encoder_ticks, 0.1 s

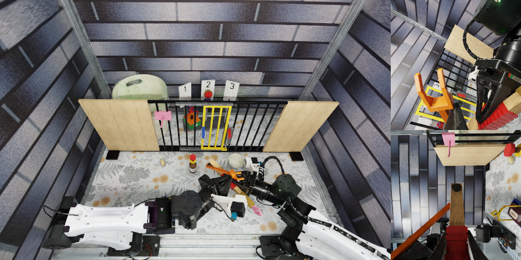R joints 43 41 21 20 -24 90, 176 -52 261, 39 92 0, -1 0 -100, 23. L joints -85 62 49 10 -37 58, 136 -42 339, 67 -74 -4, -39 -31 -86, 0. Camera -128 70 886, 64 -1 -77, 0 -100 1
2537,2510,2289,2272,1770,3067,23,1086,2749,2605,2166,1629,2711,0

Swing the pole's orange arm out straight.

2538,2510,2287,2261,1772,3064,0,1087,2748,2603,2175,1638,2713,0
